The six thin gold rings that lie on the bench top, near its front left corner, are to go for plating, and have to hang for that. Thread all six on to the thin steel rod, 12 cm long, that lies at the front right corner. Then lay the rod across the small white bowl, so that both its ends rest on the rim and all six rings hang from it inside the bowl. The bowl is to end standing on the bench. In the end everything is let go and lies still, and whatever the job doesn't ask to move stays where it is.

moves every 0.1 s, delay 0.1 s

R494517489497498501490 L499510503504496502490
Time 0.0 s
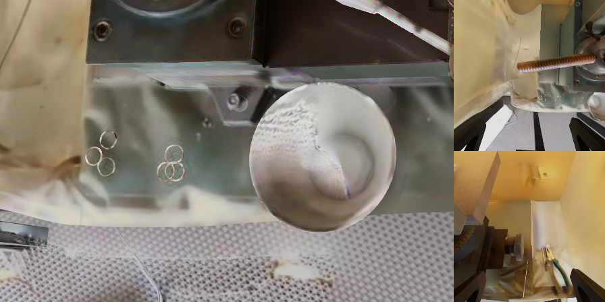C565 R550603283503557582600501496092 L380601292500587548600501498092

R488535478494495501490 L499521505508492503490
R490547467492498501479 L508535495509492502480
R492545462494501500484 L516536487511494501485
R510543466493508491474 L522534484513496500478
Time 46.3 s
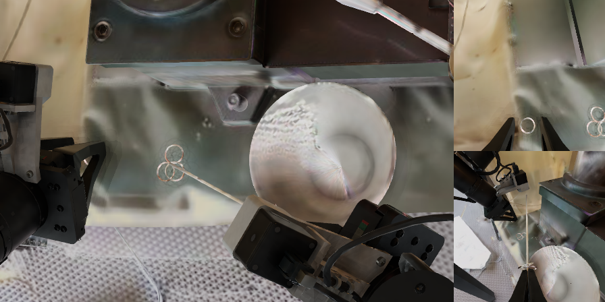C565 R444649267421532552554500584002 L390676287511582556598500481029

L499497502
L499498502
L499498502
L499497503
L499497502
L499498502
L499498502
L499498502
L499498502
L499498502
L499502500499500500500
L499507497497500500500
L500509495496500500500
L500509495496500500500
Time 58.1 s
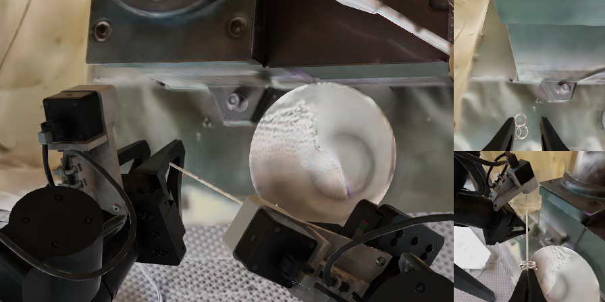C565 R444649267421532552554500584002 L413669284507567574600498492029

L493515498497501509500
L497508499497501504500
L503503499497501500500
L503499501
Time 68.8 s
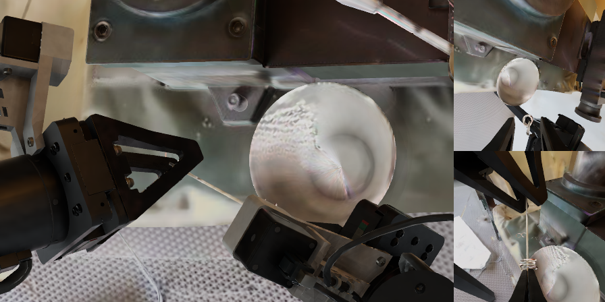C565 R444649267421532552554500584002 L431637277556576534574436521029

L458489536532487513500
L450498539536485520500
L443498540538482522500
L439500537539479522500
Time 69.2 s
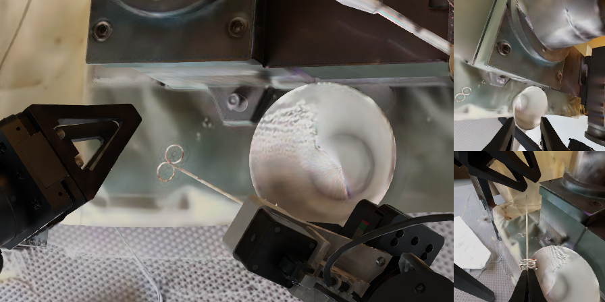C565 R444649267421532552554500584002 L419638284542570558578439516029

L437502533539477523500
L446511524535480523500
L454514518532482523500
L471509514527488523500
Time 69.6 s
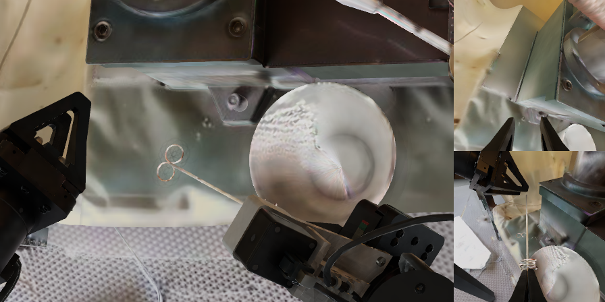C565 R444649267421532552554500584002 L402649289515557581587454517029

L484502512524493523500
L502490515520500522500
L511490515514504521500
L520492516508506518500
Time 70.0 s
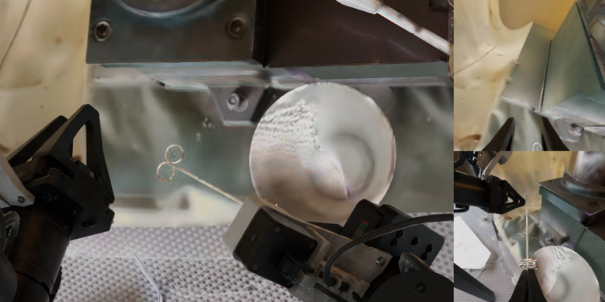C565 R444649267421532552554500584002 L399658290501547588595473513029

L526495515504508515500
L525508508498509513500
L522516503495508511500
L516516499495507509500
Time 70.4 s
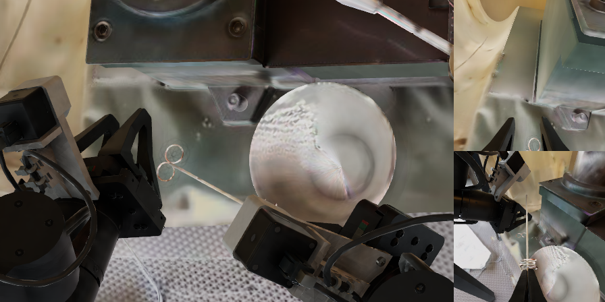C565 R444649267421532552554500584002 L407666290503555584600491503029

L513516498495506508500
L509509498496503503500
L507507497496502500500
L505500501
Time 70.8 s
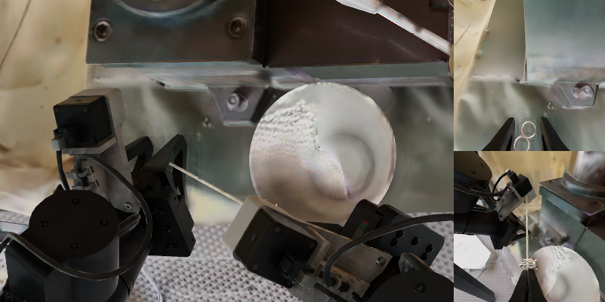C565 R444649267421532552554500584002 L410674286504563577600499496029

L504499502
L505498502
L504498502
L505498502
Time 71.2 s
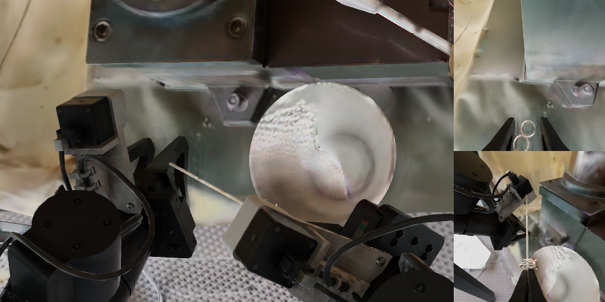C565 R444649267421532552554500584002 L410675286504564577600499496029

L505498502
L504498502
L504497502
L504497502
L504497502
L504497502
L504497502
L504497502
L504497503
L503498502
L502499501
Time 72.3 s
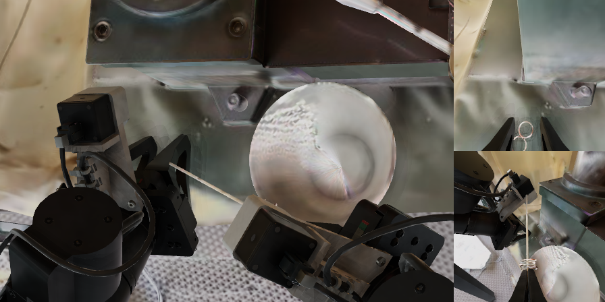C565 R444649267421532552554500584002 L411674287504564577600498496029

L502499501
hold
L501505499498501501500
L499510496496501503500
L499512495495501503500
L499511496496501503500
L497511494495500503500
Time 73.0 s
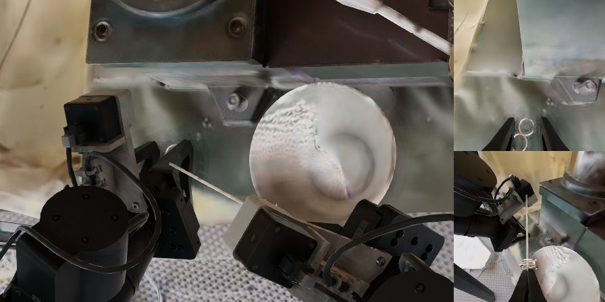C565 R444649267421532552554500584002 L410677286504567575600500496029

L496512493495500504500
L494512491494500504495
L492515488493500505495
L492515488493500505495
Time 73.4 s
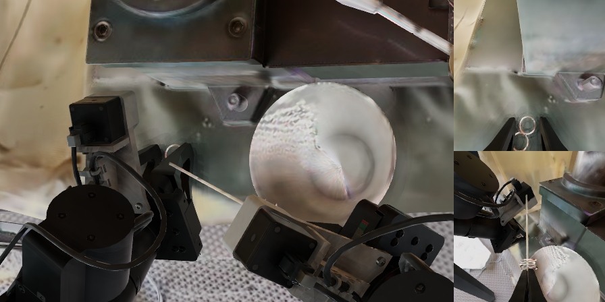C565 R444649267421532552554500584002 L410678285503568574600501496026

L493515488493501505495
L493516488493501505495
L493516487492501505495
L499503496498501501495
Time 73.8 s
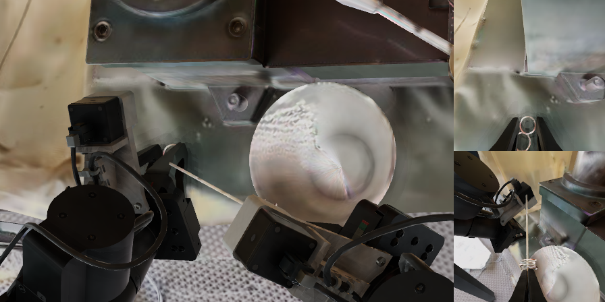C565 R444649267421532552554500584002 L410678285501567574600502497020

L506490504503501497495
L508483506506501495495
L509477509509501493495
L506483507506501495509
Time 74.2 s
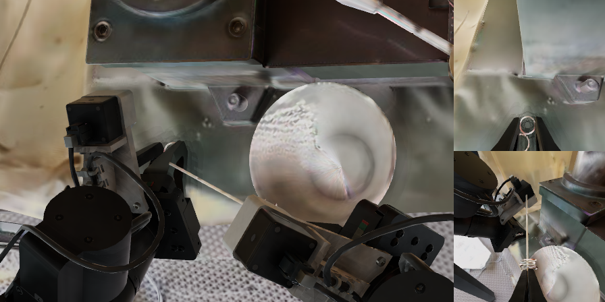C565 R444649267421532552554500584002 L411676286503566575600500496018

L503493503503500498500
L501497502
L501498502
L501498502
L501498502
L501498502
L500498502
L500498502
L500498502
L500498502
L500498502
L500498502
L500498502
L500498502
L504506484494501491500
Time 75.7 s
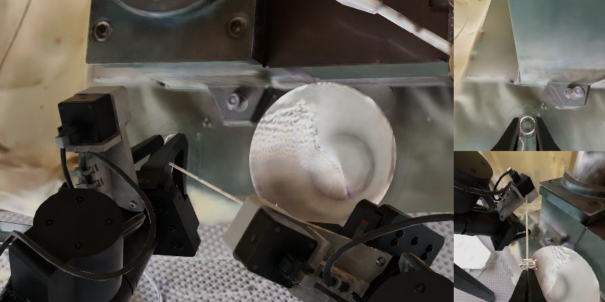C565 R444649267421532552554500584002 L412673287506563577600497495018

L508514466486502482500
L511507459485503475500
L511504457484502472500
L512480470483501472500
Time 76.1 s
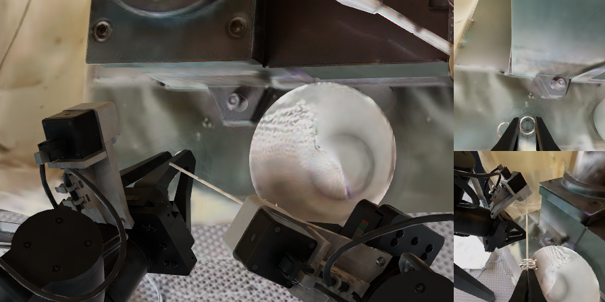C565 R444649267421532552554500584002 L415671282519563575597478494018

L512460481481499473500
L507443490475496476500
L504433494471495477500
L504442490467497479500
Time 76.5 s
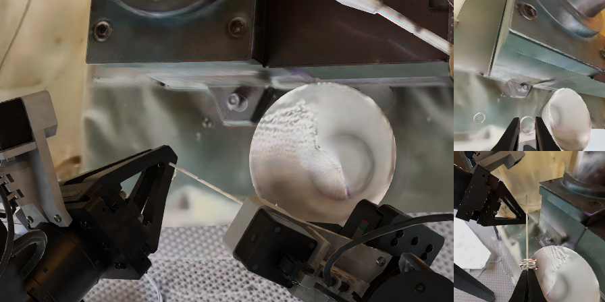C565 R444649267421532552554500584002 L419651281536560572586449500018

L507456484465500480500
L516474475467505481500
L520482471471508482500
L521490471477509485500
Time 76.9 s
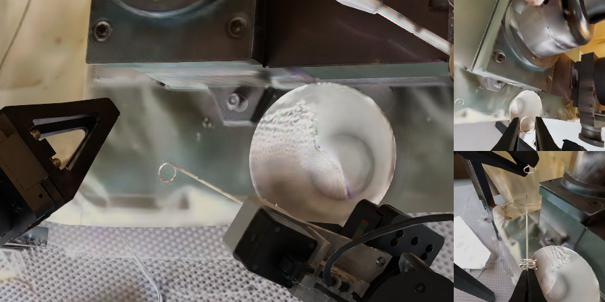C565 R444649267421532552554500584002 L421632283547567557574435516018

L518491475483508488500
L516498480488508493500
L515505482490508496500
L509512491494505501500
